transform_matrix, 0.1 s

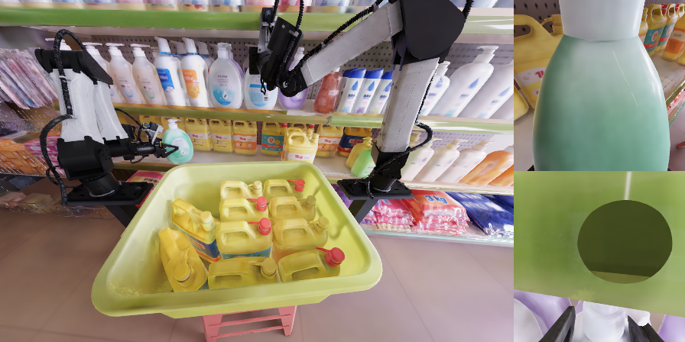R 324 -51 507, 98 8 19, 7 -100 3, 48. L 339 376 144, 66 -71 -24, -73 -68 1, 62. Camera -326 -5 495, 79 -5 -61, -5 -100 2
right matrix: -0.196 0.073 0.978 0.324 0.013 -0.997 0.077 -0.051 0.980 0.028 0.195 0.507; gripper: 0.048
left matrix: 0.174 -0.733 0.658 0.339 -0.169 -0.680 -0.713 0.376 0.970 0.013 -0.242 0.144; gripper: 0.062

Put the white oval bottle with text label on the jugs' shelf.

right matrix: -0.195 0.071 0.978 0.323 0.006 -0.997 0.073 -0.052 0.981 0.020 0.194 0.508; gripper: 0.003
left matrix: 0.198 -0.662 0.723 0.351 -0.142 -0.749 -0.647 0.415 0.970 0.026 -0.243 0.143; gripper: 0.021
